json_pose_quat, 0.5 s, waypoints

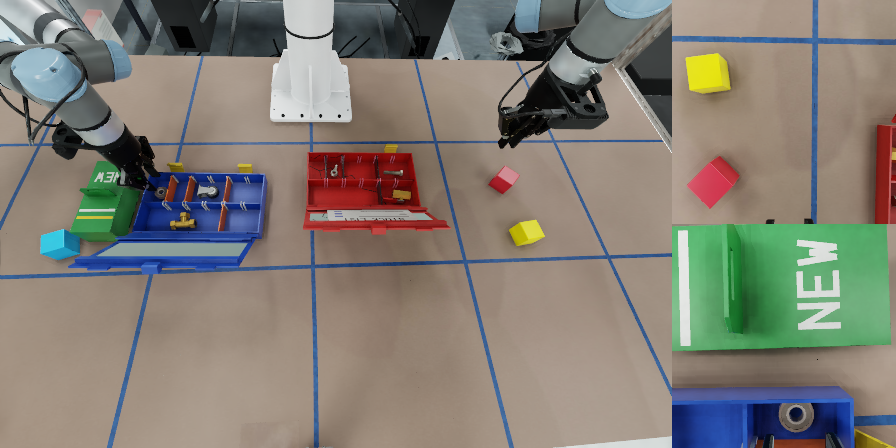R 377 -409 73, -1 0 -100, -100 4 0, 40. L 386 448 218, 0 0 -100, -1 -100 0, 24. Camera 803 7 704, -41 7 -91, 5 100 5
{"right": {"position": [0.377, -0.409, 0.073], "rotation": [0.003, 0.692, -0.722, -0.001], "gripper": 0.040}, "left": {"position": [0.386, 0.448, 0.218], "rotation": [0.000, 1.000, -0.007, 0.002], "gripper": 0.024}}

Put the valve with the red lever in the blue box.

{"right": {"position": [0.379, -0.411, 0.216], "rotation": [0.003, 0.693, -0.721, 0.000], "gripper": 0.039}, "left": {"position": [0.386, 0.448, 0.219]}}
